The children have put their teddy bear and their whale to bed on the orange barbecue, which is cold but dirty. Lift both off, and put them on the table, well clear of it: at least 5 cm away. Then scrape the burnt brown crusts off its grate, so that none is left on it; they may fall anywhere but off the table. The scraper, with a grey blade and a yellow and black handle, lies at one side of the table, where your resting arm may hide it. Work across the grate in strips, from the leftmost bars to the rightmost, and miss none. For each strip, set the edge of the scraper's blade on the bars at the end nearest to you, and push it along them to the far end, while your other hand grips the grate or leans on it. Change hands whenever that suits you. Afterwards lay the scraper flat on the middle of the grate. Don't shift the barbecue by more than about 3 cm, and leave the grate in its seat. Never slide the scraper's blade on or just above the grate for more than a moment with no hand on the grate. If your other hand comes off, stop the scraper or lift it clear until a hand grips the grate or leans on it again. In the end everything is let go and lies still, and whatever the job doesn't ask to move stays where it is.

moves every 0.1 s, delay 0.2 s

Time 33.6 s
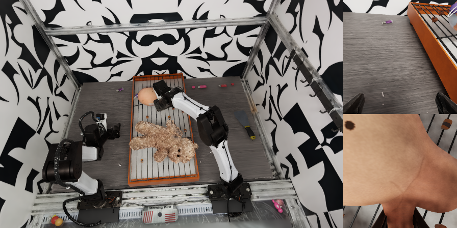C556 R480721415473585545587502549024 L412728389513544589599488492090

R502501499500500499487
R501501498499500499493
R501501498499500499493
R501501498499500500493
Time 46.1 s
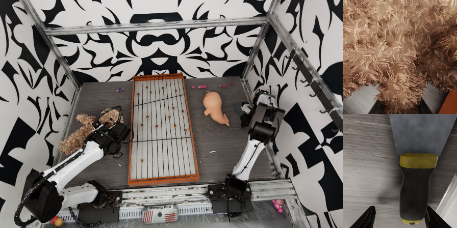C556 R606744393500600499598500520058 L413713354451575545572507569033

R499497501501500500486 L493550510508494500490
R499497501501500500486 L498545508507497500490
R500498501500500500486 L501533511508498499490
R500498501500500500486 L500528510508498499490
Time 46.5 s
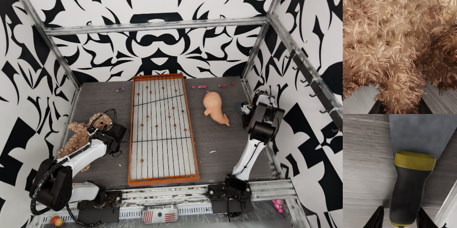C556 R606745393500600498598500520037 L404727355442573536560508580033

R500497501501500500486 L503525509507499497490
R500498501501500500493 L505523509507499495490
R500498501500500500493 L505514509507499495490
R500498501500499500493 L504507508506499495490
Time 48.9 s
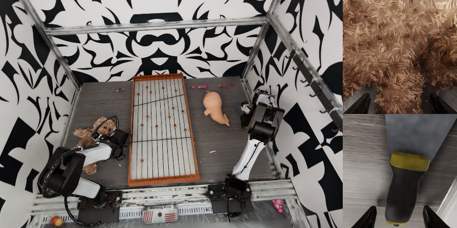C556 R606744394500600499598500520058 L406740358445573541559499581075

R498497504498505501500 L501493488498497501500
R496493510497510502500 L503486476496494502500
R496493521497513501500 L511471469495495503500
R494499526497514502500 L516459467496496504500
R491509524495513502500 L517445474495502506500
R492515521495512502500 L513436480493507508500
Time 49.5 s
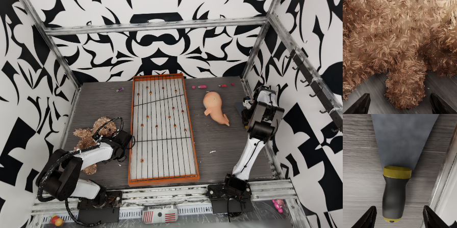C556 R607740399501600502599499515058 L408737354444573538557502582075

R494516516495510502500 L520444488490526515500
R495515513496507501500 L530457493488544522500
R496511506496505501500 L539475491485557529500
R496509500496504501500 L543483493485560531500
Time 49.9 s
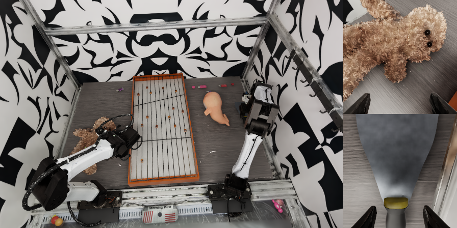C556 R606742410501600502600499506058 L420717351447571547570505572075

R496508497496503501500 L544485495489560534500
R496508496496503501500 L546486496492559536500
R497508497497502501493 L548486497496559538500
R497508497497502501493 L550486497500558540500
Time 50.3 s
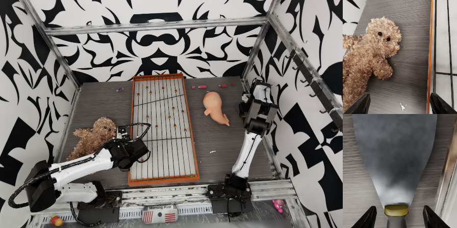C556 R606742411501600501600499504058 L436711348464565567593534517075

R497507498497501501486 L553485497504557541500
R498505498498501501486 L556484497508556542500
R499502499499501500486 L558482496512554542500
R500499499500500500486 L559480496516552542500
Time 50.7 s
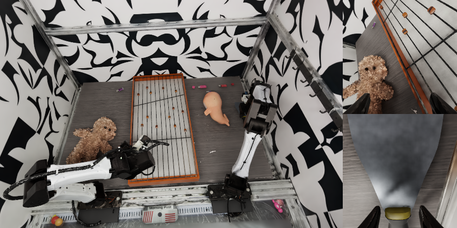C556 R606744411500600499600500502045 L452707346487557581567566465075

R501499499500500500486 L560478495519549540500
R501499499500500499493 L560476494522547538500
R501499500500500499493 L557477493523542534500
R501499500500500500493 L555479492524539531500
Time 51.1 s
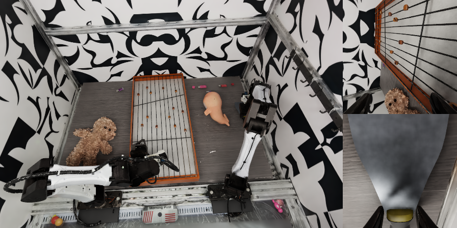C556 R605744410499600498600501502039 L467705343508547588516586452075

L548484493521533525500
L542488493517528520500
L531493494511520513496
L522498494507514508500
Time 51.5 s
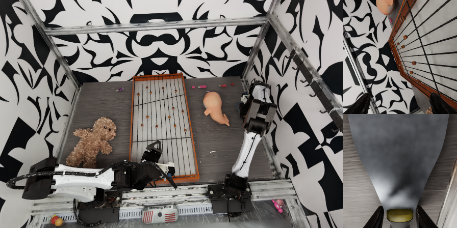C556 R605744410499600498600501502039 L481701341530535589466591476075

L515500495503510503500
L511501496501507500500
L510500496500506498500
L509500497500505497500
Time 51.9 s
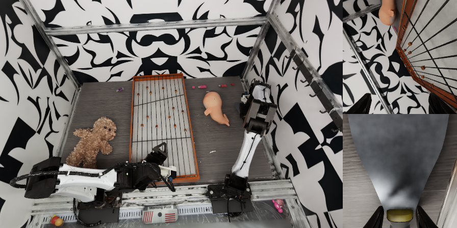C556 R605744410499600498600501502039 L486701340535532588453587487072

L509500497499505496500
L508500497499504496500
L507500497499504497500
L505499498500502497500
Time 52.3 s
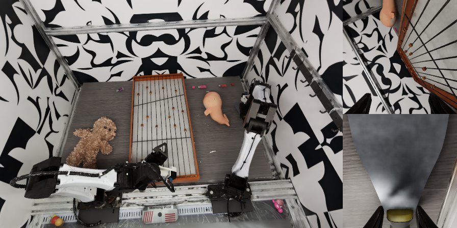C556 R605744410499600498600501502039 L487701340537532587452587488072

L503500499
hold
hold
hold
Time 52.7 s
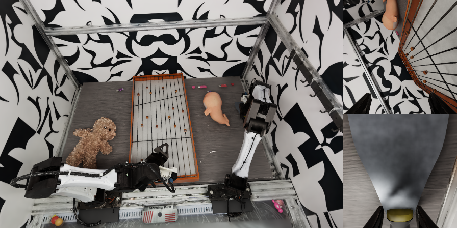C556 R605744410499600498600501502039 L488701339540531586454588489072

hold
hold
R503489510510500496490
R507478519520500493490
R504455519530500490490
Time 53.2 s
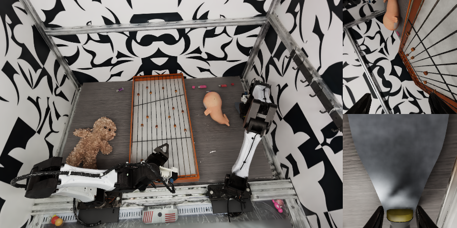C556 R605744410499600498600501502039 L488701339540531586455589489072

R502433520539501488490
R481422511538500493490
R464420503536500498490
R441441493524497506490
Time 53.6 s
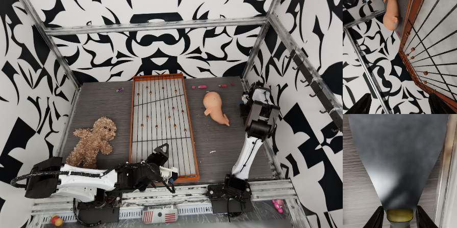C556 R604737409506598517600494501039 L488701339540531586455589489072

R424464483513495513490
R419480478505495517490
R418486473500496518490
R419484469498497518490
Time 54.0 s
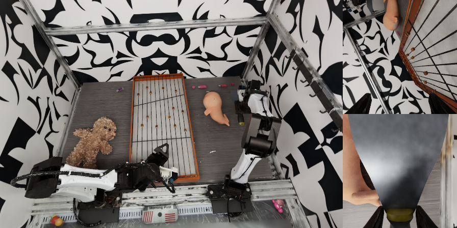C556 R587720405502593537600496504039 L488701339540531586455589489072

R420480468498497518490
R420479466496497518490
R421481465494497517490
R421483465492497516490
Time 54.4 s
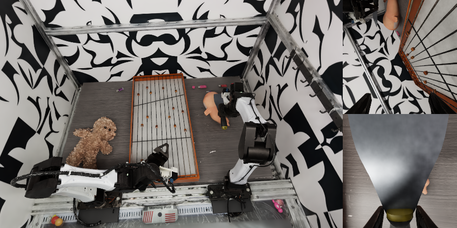C556 R562717397485593533599512511039 L488701339540531586455589489072

R422484463491498516490
R423482463490498515490
R424479465489498514490
R423476467489498513490
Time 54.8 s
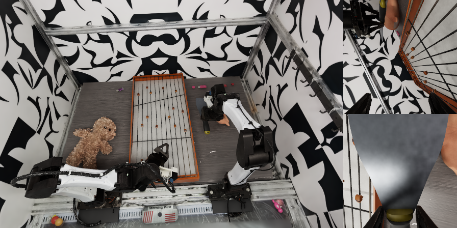C556 R537714387472593522595525516039 L488701339540531586455589489072

R423476469489498513490
R426482469487497511490
R430487469485496509490
R440488474487497507490
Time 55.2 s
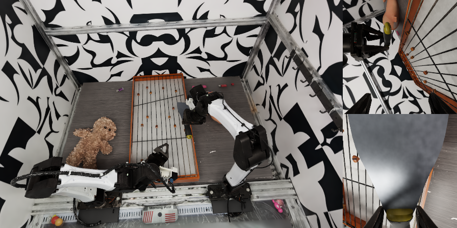C556 R515709378462592513591535520039 L488701339540531586454588489072

R449488478490497507490
R467491482493498504490
R479494486495498501490
R489495492497499501490
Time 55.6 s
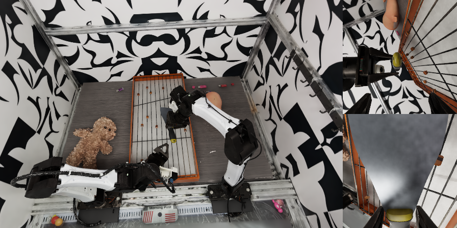C556 R495706370456590499588543521039 L488701339540531586454588489072

R494496495
R496496497
R496496497
R496496498
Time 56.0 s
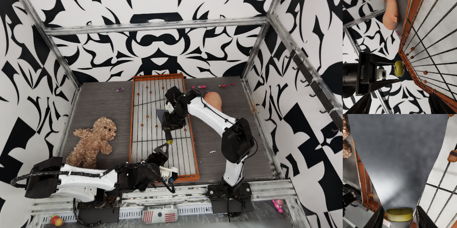C556 R490706368457590495588543520039 L488701339540531586454588489072

R496495498
R496495498
R496496498
R497496499
R498496500
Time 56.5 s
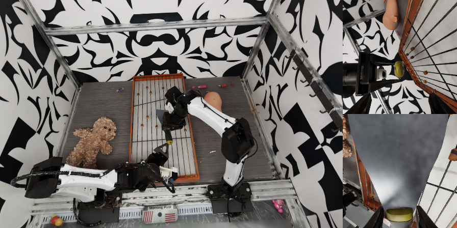C556 R490706367457590494588544520039 L488701339540531586455588489072

R499497501
R499497501
R499497501
R500498500
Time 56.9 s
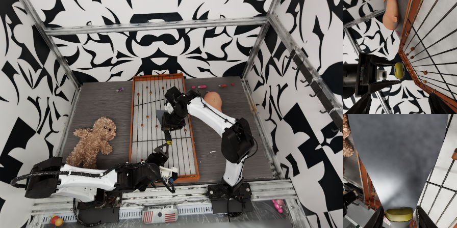C556 R489706367456590493587544520039 L488701339540531586455588489072

R500498500
R500498500
R501498499
R501498499
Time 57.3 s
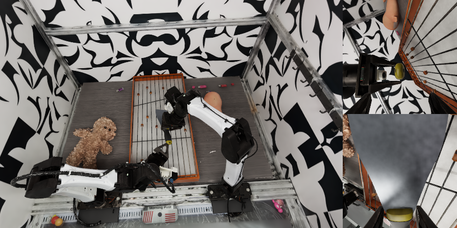C556 R489705367455589494587545520039 L488701339540531586455588489072

hold
hold
hold
R501502500
R501502500
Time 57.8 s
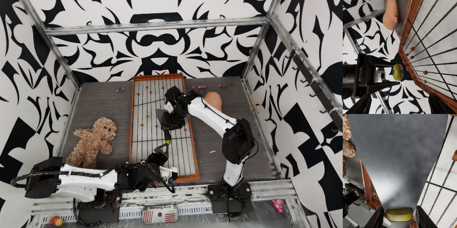C556 R489704367455589495587545520039 L488701339540531586455588489072

R501502500
R501502500
R501502500 L508499509500502500500
L517498519501504499500
R501502500 L523500529501504498500
L525497535502504497500
L527493533502504495500
L527489531502504494500
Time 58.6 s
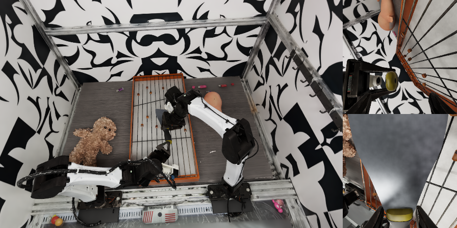C556 R489704367455589495587545520039 L489705343539533586451587488072

L522490526502503494500
L517493523502501496500
L513492515502502496500
L511489509502502496500
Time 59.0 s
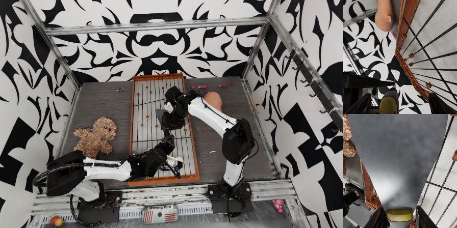C556 R489704367455589495587545520039 L494708353538534586451586487072

L510486506502502496500
L509486505502502496500
L508486505502502496460
L508487505502502497460
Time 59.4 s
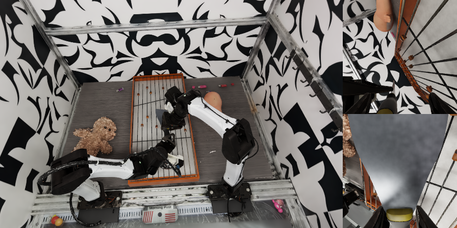C556 R489705367455589495587545520039 L495709356538535586451586487072

L506489504502501497460
L504493502501501498466
L502498500501500499475
L501498500501500499480
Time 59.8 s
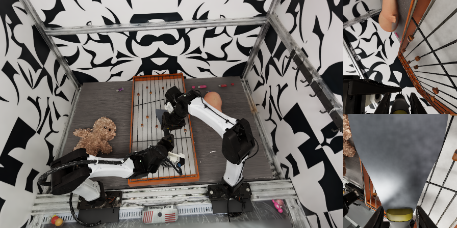C556 R489705367455589495587545520039 L497707357540533586453588489022

L501498501501500499480
L501498500500500500480
hold
hold
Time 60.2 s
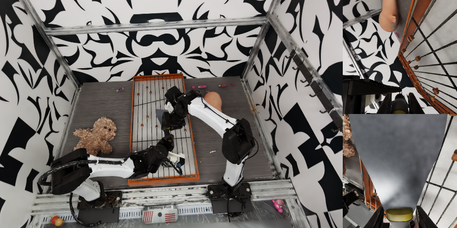C556 R489705367455589495587545520039 L497707357540532586453588489020

L501498500
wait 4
R499501500500500500525
R499501500500500499525
R499501500500500500518
L498503499
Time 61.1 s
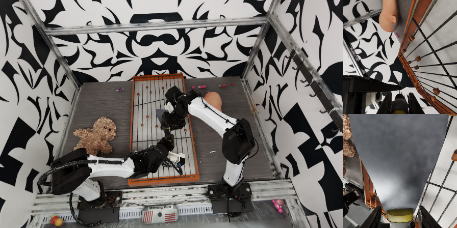C556 R489705367455589494587545520054 L497706357540532586453588489020

L497504499
L497504499
R507492499497499498500 L497503499
R516484499495498496500 L497503499
R515461507497498497500 L497503500
R512442513500498500500 L497503500
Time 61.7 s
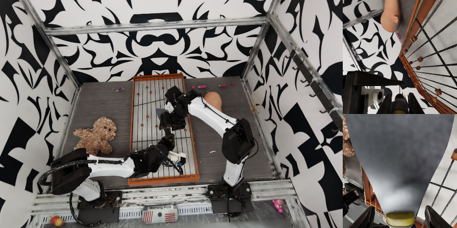C556 R490705367455589494587545520063 L498705357540532586454588489020

R509453540508500506493 L497503499
R509474561513501509493 L498502500
R514505575514503509486 L492506491492498497490
R513520586517504509489 L485510482485496493490
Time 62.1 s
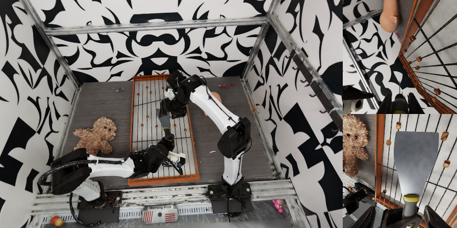C556 R491687376451587500585547523059 L497706357540533586453588489020

R511521588519504510486 L477506468477493488490
R510518588521503511489 L473499458473492484490
R510517589522503510486 L470493452471490481490
R511518590523504509489 L467491451470488482490
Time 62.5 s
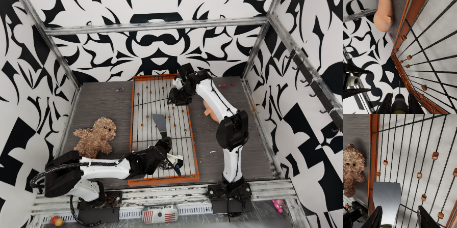C556 R497694400446583514584550522041 L493707352539541583459588476020

R512516591523504508486 L465489452471485483490
R513512592524505508488 L465485452473483483490
R514508593525505507486 L464483454476482484490
R515507591526505506490 L461482457480480485490
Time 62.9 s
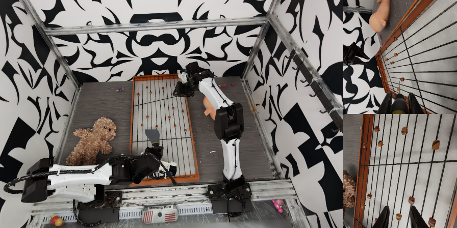C556 R501704422443578527582551524025 L486703339542552575477586454020

R514507585525505506491 L461480462484479486490
R513508579523505505495 L461479466487479487490
R510514557518503503495 L463478472490479488490
R507519538514502502500 L464478476493480488490
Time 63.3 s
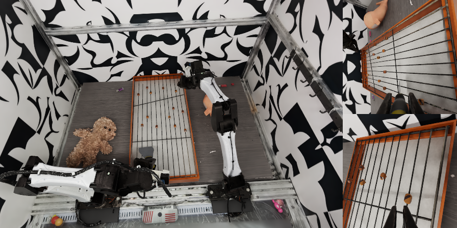C556 R506713448442568544582551528007 L479696322545560566497575434020

R505519519509501501500 L467478480495481488490
R504518512507500501500 L470479482498483489490
R505517510505500500500 L474481486500486492490
R505518509505500500500 L478481488501489493490
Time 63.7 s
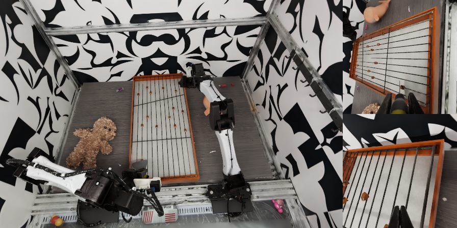C556 R507722459442562553581550531000 L473689307546563563516564425020

R505520508504500500500 L488485488499493494490
R505521507504500500500 L497488486496496494490
R505523505502500500500 L499491493498497496490
R505527502499500499500 L497493500
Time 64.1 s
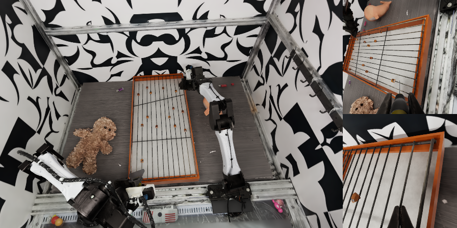C556 R507727460442561553581549532000 L470686298548563561526557422020

R505526500 L495495504
R506526499497500498500 L495495505503499502490
R506525499497501498500 L495495505503499503490
R505525499497501498500 L495495505503499503490
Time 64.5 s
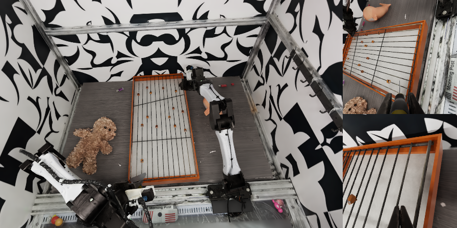C556 R508727461441559555580550533000 L471685296550563560529553420020

R506525499497501498500 L495496504503499502490
R507525499497501498500 L495498504503500502490
R506524499497501498500 L497499503
R504524497496501498500 L499498502
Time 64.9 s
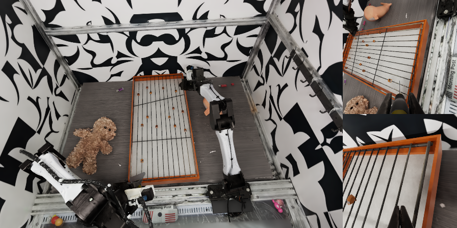C556 R508728461441559555580550533000 L470685297549563561529554421020

R504524496495501498500 L500498501
R504524496495501497500 L501498501
R504523496495501497500 L501498501
R504524496495501497500 L501498500
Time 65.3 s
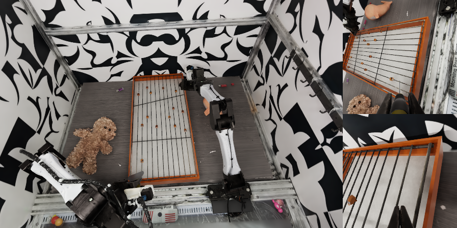C556 R508727461440557556579550534000 L469685297548563562528556422020

R504524496495501497500
R505524496495501497500
R505524496495501497500
R505523496495501497500
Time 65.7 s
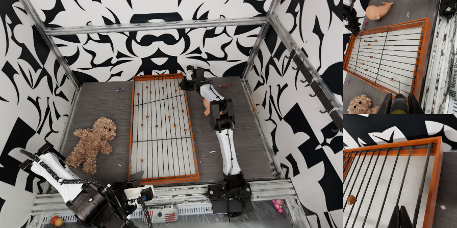C556 R508727461440557556579550534000 L469684297548562562528556422020

R504524496495501497500
R504524496495501497500 L504509497497500498490
R504523496495501497500 L507518495495500497490
R504524496495501497500 L508528494494501497490
R504524496495501497500 L507534494494502499490
R504523496495501497500 L507529503496504501490
R505524496495501497500 L508524511498506502490
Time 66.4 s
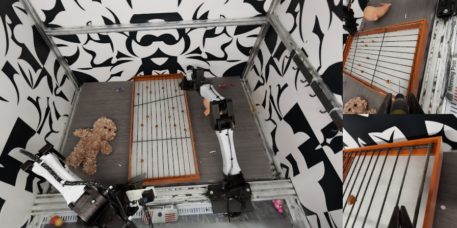C556 R508727461440557556579550534000 L471688296550562561529554421020

R505524496495501497500 L509517523501507502490
R504524496495501497500 L510513530503509502490
R504524496495501497500 L509513535505509503490
R505524496495501497500 L510513535506511504490
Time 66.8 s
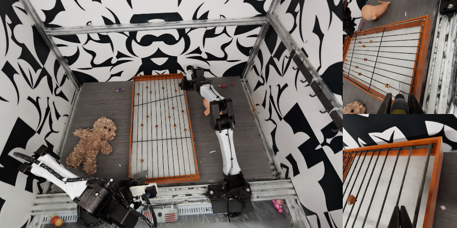C556 R508727461440557556579550535000 L472693301550561561528555421020

R505524496494501497500 L513511534506513503490
R505524495494502497500 L514510536507513502490
R505524495494502497500 L514509537507514501490
R505524495494502497500 L516506536507516499490
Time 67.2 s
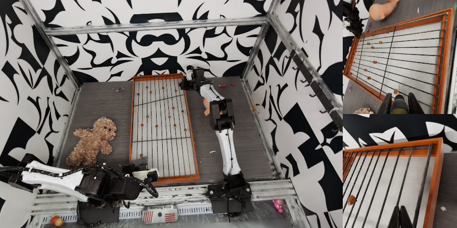C556 R508727462439557556579550535000 L472696319549558566527562426019

R506524495494502497500 L516504536508518497490
R506524495494502497500 L517502536509519496490
R506524495494502497500 L517501536510520495490
R505524495494502497500 L517499538511521495490
